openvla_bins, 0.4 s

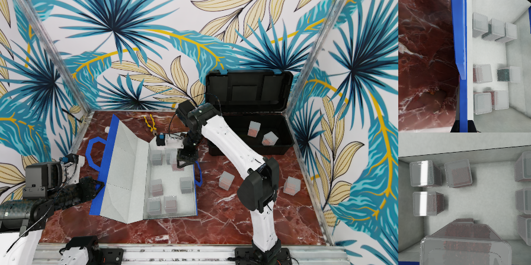R -70 102 771, -42 65 63, -3 -70 71, 50. L -321 171 676, 33 -1 94, 89 -34 -32, 5. Camera 884, 1 -62 -78

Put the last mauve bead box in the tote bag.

115 149 134 124 126 123 107 128 128 128 128 128 128 0
